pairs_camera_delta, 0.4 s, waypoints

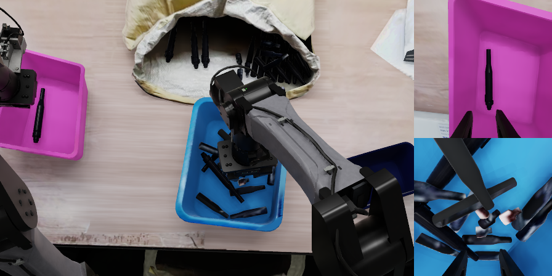R 77 73 787, 3 52 85, 99 -15 5, 38. L -378 -82 785, -14 14 98, 99 3 14, 29. Camera 812, 0 -37 -93

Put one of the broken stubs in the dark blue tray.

R: position x=+1 y=+1 z=+6 rotation rx=+0.3 ry=-0.5 rz=-0.2 grip=-1 | L: position x=-1 y=+0 z=-1 rotation rx=-0.2 ry=-0.2 rz=+0.1 grip=+1
